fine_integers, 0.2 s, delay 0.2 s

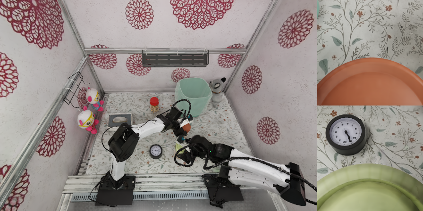R 142 -70 142, 35 56 -75, 85 -53 0, 79. L 291 -99 125, 18 -63 -75, -96 -28 0, 84. Camera -137 76 901, 63 -2 -78, -2 -100 1
14215,-7007,14162,-23218,-12958,-8764,7924,29073,-9903,12505,20793,-15617,7783,8429

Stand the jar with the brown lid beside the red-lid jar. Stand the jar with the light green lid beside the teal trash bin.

14150,-7013,14000,-23199,-12962,-8728,3763,29148,-9968,12146,20880,-15594,7666,4384
